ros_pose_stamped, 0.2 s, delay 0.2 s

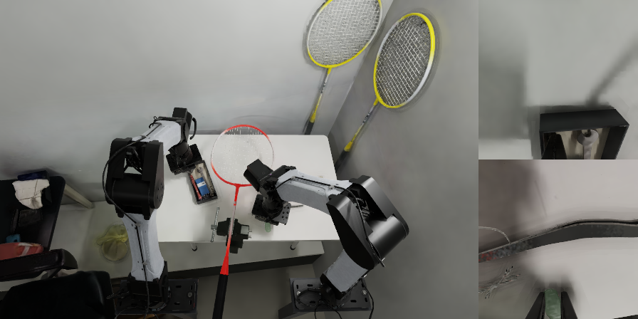R 210 -79 15, -2 -1 -100, -32 -95 1, 16. L 385 174 19, 4 -11 -99, 37 -92 12, 1. Camera -98 39 859, 53 -3 -85, -2 -100 3
right_pose: {position: {x: 0.2103, y: -0.0788, z: 0.0148}, orientation: {x: 0.987, y: -0.161, z: -0.009, w: 0.005}}
right_gripper: {position: 0.0157}
left_pose: {position: {x: 0.3851, y: 0.1744, z: 0.0191}, orientation: {x: 0.981, y: 0.187, z: 0.012, w: 0.057}}
left_gripper: {position: 0.0012}

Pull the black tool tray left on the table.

right_pose: {position: {x: 0.2442, y: -0.0792, z: 0.0983}, orientation: {x: 0.980, y: -0.196, z: 0.016, w: -0.016}}
right_gripper: {position: 0.0127}
left_pose: {position: {x: 0.3791, y: 0.2316, z: 0.0198}, orientation: {x: 0.934, y: 0.355, z: 0.017, w: 0.043}}
